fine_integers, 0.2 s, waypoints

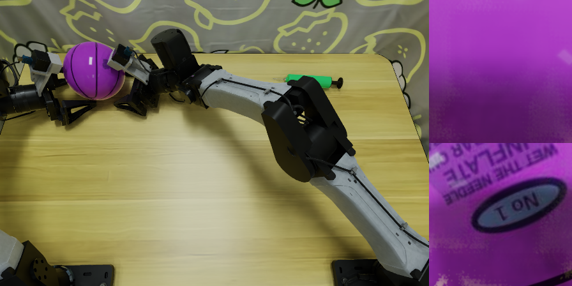R 434 240 18, 10 91 -40, 99 -12 -2, 94. L 424 331 26, 45 -81 -37, -88 -48 1, 94. Camera 56 33 551, 39 -3 -92, -2 -100 3
43439,23956,1756,-16137,-14089,-10345,9383,42436,33114,2580,19059,-11223,12854,9370

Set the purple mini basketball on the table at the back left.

43533,23098,2020,-16011,-14067,-10637,9460,41897,34118,1899,19207,-11118,12933,9424
